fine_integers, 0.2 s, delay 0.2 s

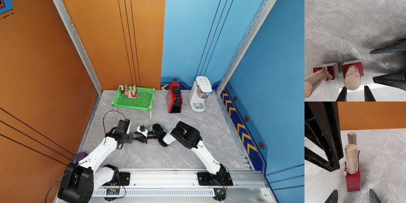R 269 196 27, 2 99 -13, 100 -2 -3, 41. L 244 239 61, 42 -9 -90, -14 -99 3, 23. Camera -124 66 892, 64 0 -77, 0 -100 -1
26922,19600,2678,-13378,-12748,-11377,4102,24387,23866,6080,29986,-2043,6783,2269

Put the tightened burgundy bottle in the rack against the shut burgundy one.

26891,19414,3957,-13068,-12762,-11422,4174,27134,23753,7024,29228,-1204,10686,2170
